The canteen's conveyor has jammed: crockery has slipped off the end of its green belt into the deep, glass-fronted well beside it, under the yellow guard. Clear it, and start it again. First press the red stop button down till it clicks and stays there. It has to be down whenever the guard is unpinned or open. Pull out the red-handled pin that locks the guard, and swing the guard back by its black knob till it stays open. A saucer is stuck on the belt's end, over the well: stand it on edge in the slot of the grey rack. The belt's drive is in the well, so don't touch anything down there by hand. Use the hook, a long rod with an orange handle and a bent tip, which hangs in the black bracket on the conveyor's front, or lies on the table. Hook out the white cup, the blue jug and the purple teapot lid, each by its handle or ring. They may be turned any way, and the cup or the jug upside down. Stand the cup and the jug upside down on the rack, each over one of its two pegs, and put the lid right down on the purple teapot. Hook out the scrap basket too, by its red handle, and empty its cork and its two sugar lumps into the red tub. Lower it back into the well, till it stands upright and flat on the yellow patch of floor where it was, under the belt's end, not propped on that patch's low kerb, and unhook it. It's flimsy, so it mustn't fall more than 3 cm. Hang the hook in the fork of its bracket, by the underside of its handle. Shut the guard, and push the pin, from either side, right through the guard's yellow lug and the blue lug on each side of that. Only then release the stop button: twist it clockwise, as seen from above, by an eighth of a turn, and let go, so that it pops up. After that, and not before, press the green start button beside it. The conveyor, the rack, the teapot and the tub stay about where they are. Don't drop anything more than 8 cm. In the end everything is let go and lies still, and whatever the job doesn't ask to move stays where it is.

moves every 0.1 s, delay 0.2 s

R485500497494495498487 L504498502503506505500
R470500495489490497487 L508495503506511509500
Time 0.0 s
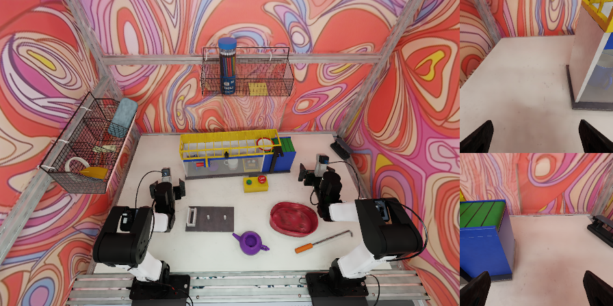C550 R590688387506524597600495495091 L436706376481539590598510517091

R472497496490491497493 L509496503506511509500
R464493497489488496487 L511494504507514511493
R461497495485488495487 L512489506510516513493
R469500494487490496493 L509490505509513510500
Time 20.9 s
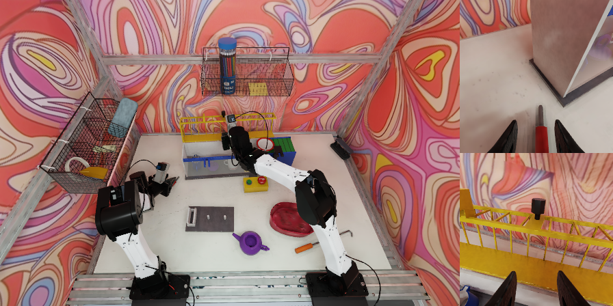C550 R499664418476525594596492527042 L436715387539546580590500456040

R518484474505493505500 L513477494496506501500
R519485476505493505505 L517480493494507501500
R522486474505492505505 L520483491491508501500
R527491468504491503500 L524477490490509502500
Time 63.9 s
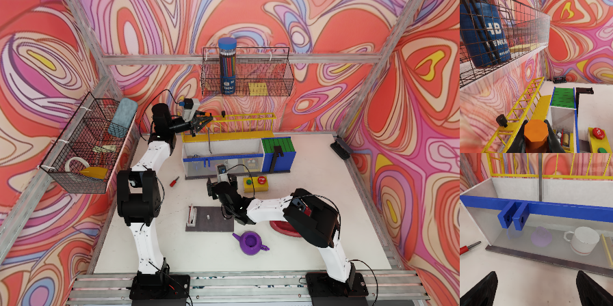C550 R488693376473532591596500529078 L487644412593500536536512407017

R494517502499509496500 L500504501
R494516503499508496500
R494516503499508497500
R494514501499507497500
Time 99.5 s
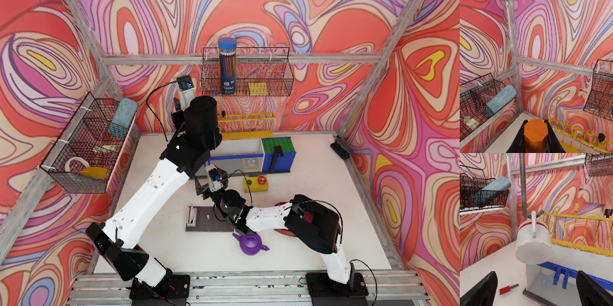C550 R476664363451488586587497549078 L466599378448501585585499552017

L501502501
hold
hold
hold
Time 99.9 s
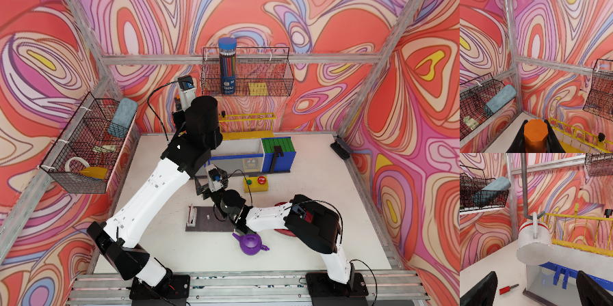C550 R476664363451488586587497549078 L466599379448502585585500552017

hold
R497499504505498504500
R495498508509497507500
R492496511513496510500
R492494513516496511500
R493488514516496512500
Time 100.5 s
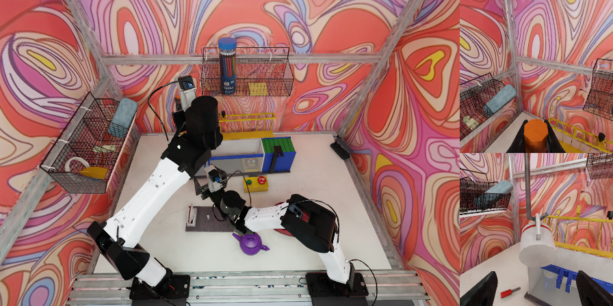C550 R476664363450485585586497550078 L466599379448502585585500552017

R492483513516496513500
R491484511514497511495
R492487510511498508495
R494492508508498505495
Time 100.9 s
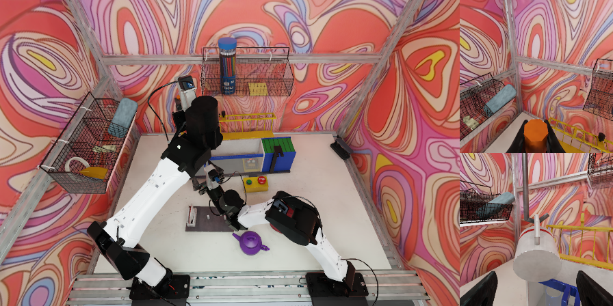C550 R472665368450469580585499553077 L466599379448502585585500552017

R496496505506499503500
R497498506505499502495
R496501507504499502500
R495503508504500501500
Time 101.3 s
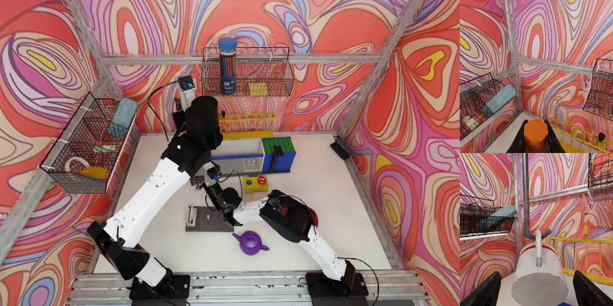C550 R471662371451459577584500554071 L466599379448502585585500552017

R494503509503500501500
R495504508503500501500
R497504505
R499505504
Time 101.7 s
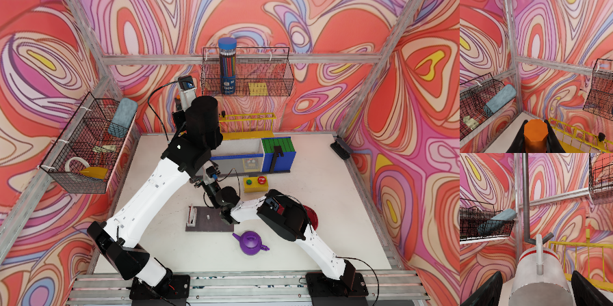C550 R469661372452456576584500554068 L466599379448502585585500552017

R500505503
R500505503
R500505502501500499495
R500505502501500499495
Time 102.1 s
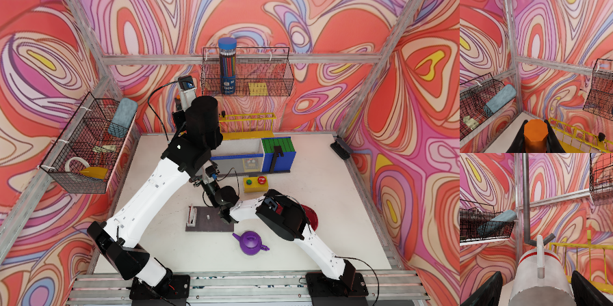C550 R469661373452455575584500554068 L466599379448502585585500552017

R500503501500500499492
R499501500500500500492
R500499500500500500492
R500499500500500500492
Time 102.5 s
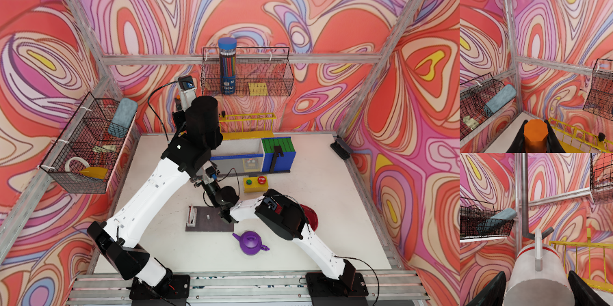C550 R469663374452455575584499554059 L466599379448502585585500552017

R500500500500500500492
R500500500500500500492
R500500500500500500492
R500500500500500500495
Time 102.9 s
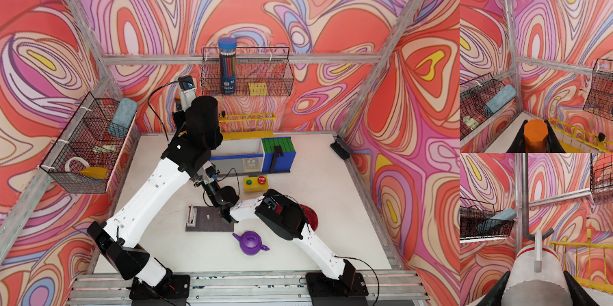C550 R469663374452455575584499554050 L466599379448502585585500552017

R500500500500500500495
R500500500500500500506
hold
hold
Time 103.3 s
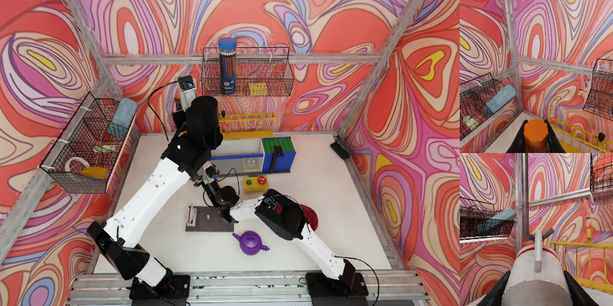C550 R469663374452455575584499554049 L466599379448502585585500552017

hold
R502498501503502495500
R504497502507504490500
R505495503510506486500
R507494503511507483500
R507493503512508482500
R508492503512508481500
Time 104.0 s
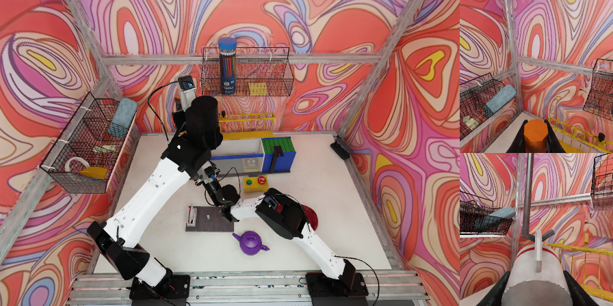C550 R469663375451454574586489550049 L466599379448502585585500552017

R508490503511508481500
R508489503511508481500
R506489502508506486500
R504490501505504491500
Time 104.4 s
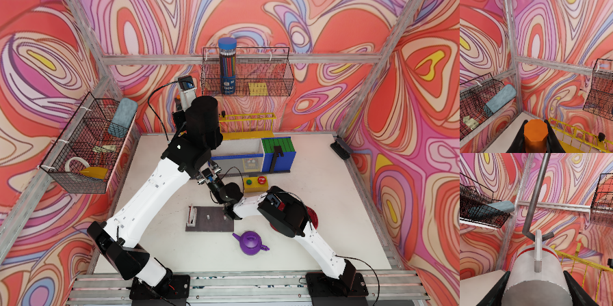C550 R470663376448453571585469542049 L466599379448502585585500552017

R502491500502502495500
R502491499500501497500
R502492498
R502492498
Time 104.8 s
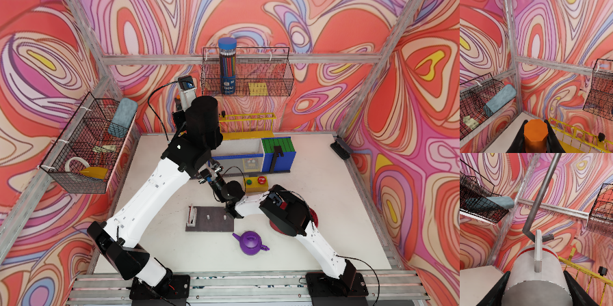C550 R471663376447454571584460537049 L466599379448502585585500552017

R507487502
R511482506
R517478509
R521476511
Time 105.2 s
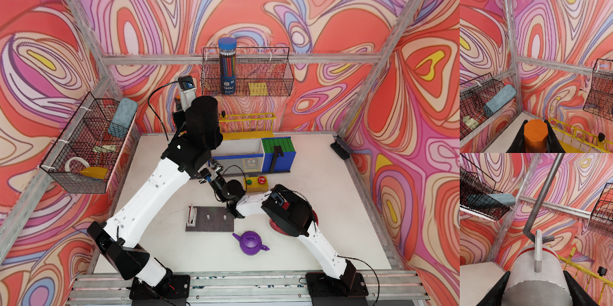C550 R471663377445457571582457537049 L466599379448502585585500552017

R524488501494500498500
R525500491487499494500
R520510482481499491500
R515513481479499491500
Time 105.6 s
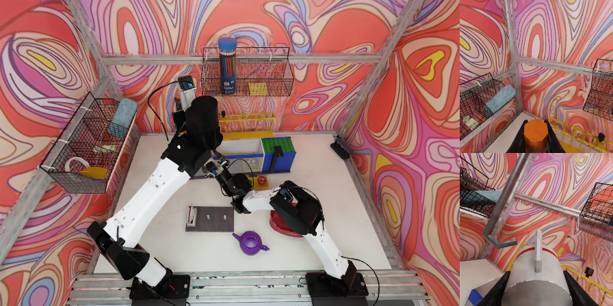C550 R478660380445461574581454537049 L466599379448502585585500552017

R508519482477500490500
R503527483475501489500
R498532481474501487500
R498534480474501487500
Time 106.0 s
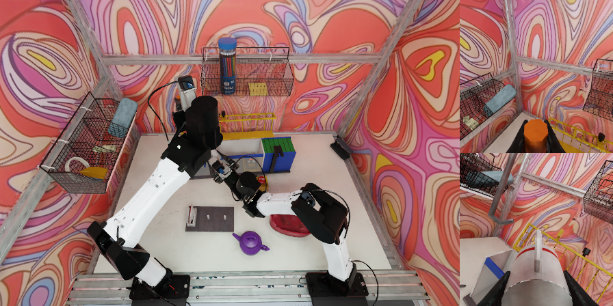C550 R484662374441483579575453546049 L466599379448502585585500552017

R500535480474502486500
R502535480474503486500
R502534480474503485500
R501529480475503486500
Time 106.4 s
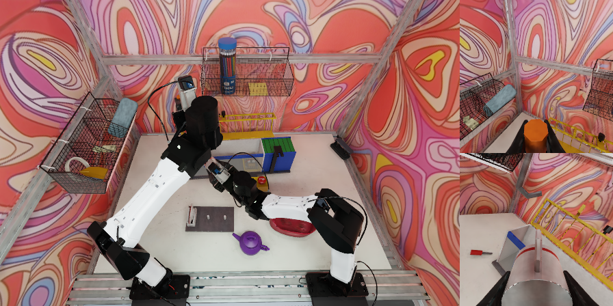C550 R484669368440511579568455558049 L466599379448502585585500552017

R500522480476504487500
R501519479477504488500
R501520478477504487500
R502521478476504487500
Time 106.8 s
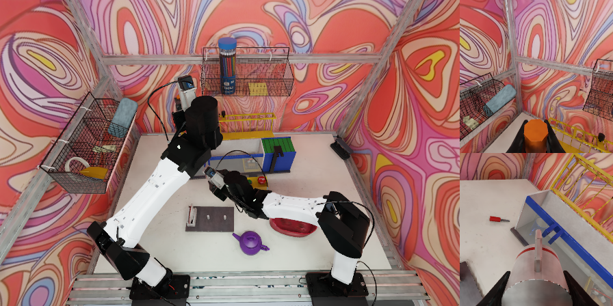C550 R484680363445541573561460569050 L466599379448502585585500552017

R502523477476503486500
R501528476475502486500
R500538474474502484500
R501545472473502482500
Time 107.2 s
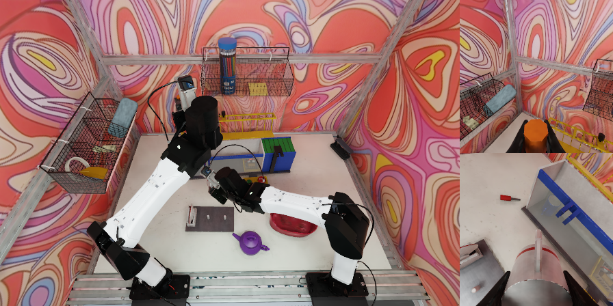C550 R485682358453562563558468575050 L466599379448502585585500552017

R501545470472501481500
R502541470473501482500
R499537471474501483500
R497534472476502484500
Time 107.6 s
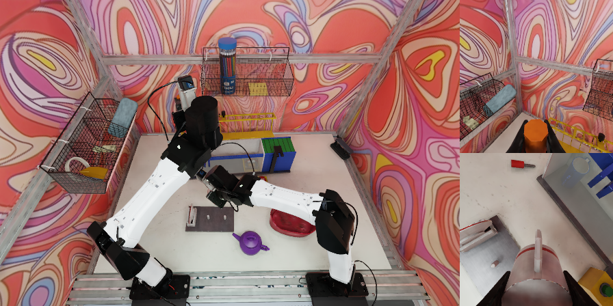C550 R484690352464581546554478581050 L466599379448502585585500552017

R496530474480501486500
R496527476483501488500
R497524479486501490500
R495520483489501491500
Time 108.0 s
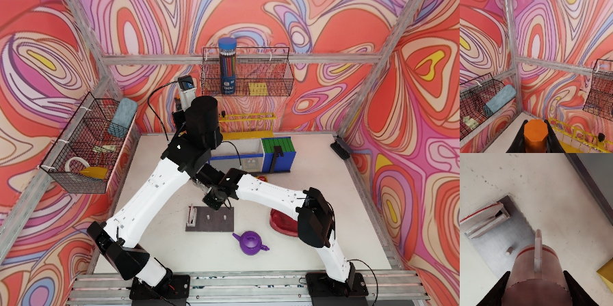C550 R482696348476593528553488584050 L466599379448502585585500552017

R494519485490501492500
R494518486491501493500
R495519487491501493500
R495519487492501493500
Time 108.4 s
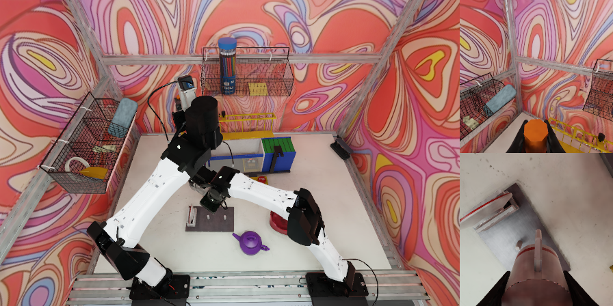C550 R481699345481596519552493585050 L466599379448502585585500552017

R496518489494501494500
R497517490495501495500
R499515491496501496500
R497513494497501497500
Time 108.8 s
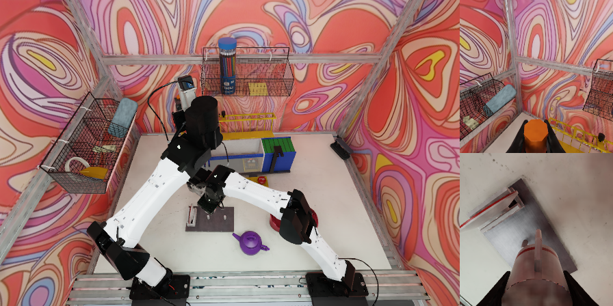C550 R480700343485598514553496585050 L466599379448502585585500552017

R496513495498501498500
R496512495
R497512495
R497508497
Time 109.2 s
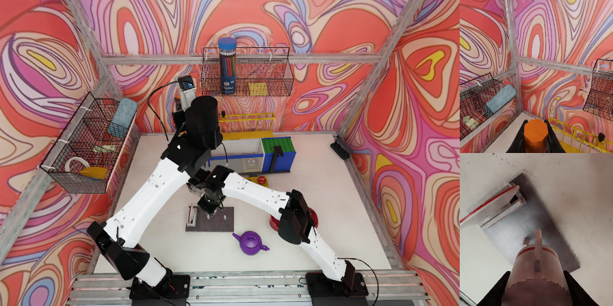C550 R480701343486598512553497585050 L466599379448502585585500552017

R498504499
hold
R499498502
R499497502
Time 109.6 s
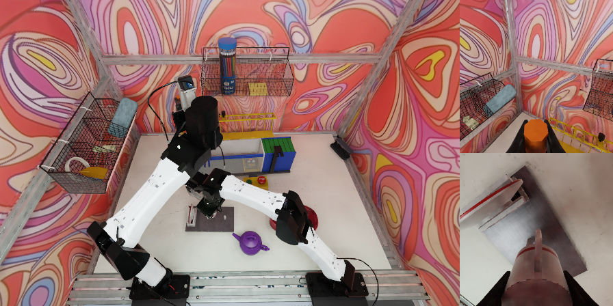C550 R479704341488599511553497585050 L466599379448502585585500552017

R499497502
R499498502
R500498501
hold
hold
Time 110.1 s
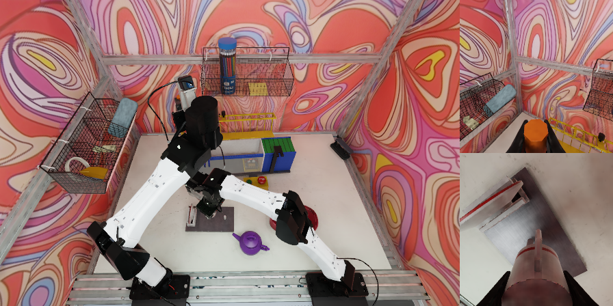C550 R479704341488599511553497584050 L466599379448502585585500552017

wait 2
R499506498
R497513495
R497520493
R497522492
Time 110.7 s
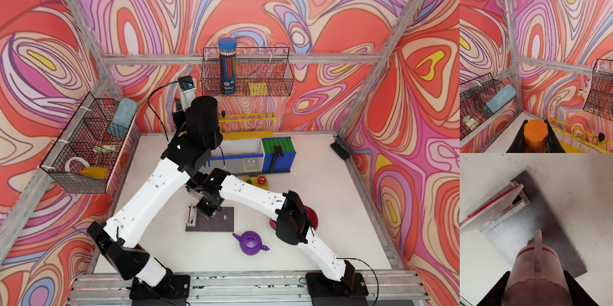C550 R478705341487599511553497584050 L466599379448502585585500552017

R496515494
R496511497
R497510499
R500511498
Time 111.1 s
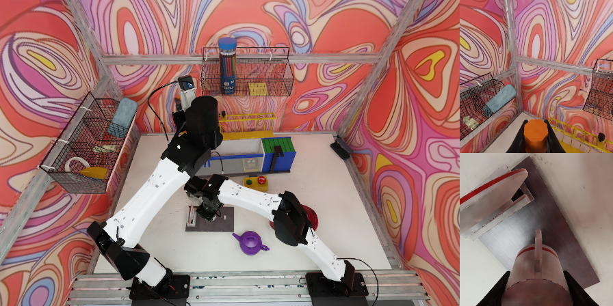C550 R478711340488599511553497585050 L466599379448502585585500552017

R500510498
R500507498
R500506498
R500507498
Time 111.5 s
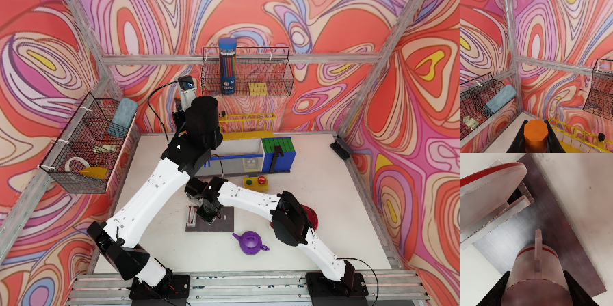C550 R478714340488599511553497585050 L466599379448502585585500552017

R501507497
R500504497
R501503497
R501502497
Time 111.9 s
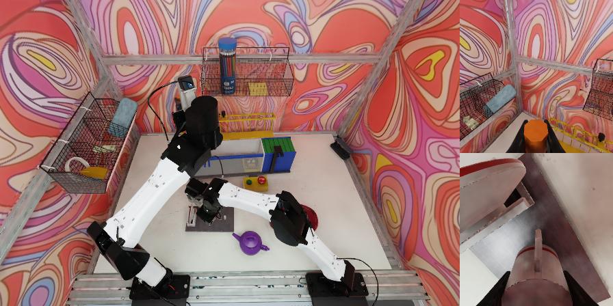C550 R478716340487599511553497585050 L466599379448502585585500552017

R501502497
R501502497500500499516
R501502497500500499516
R501502497500500499511
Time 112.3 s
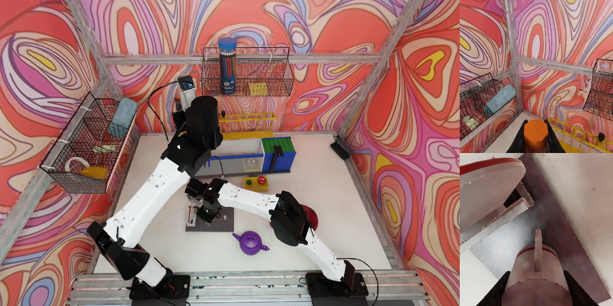C550 R478716340487599511553497585052 L466599379448502585585500552017

R502502497
R502501499
hold
R500498501
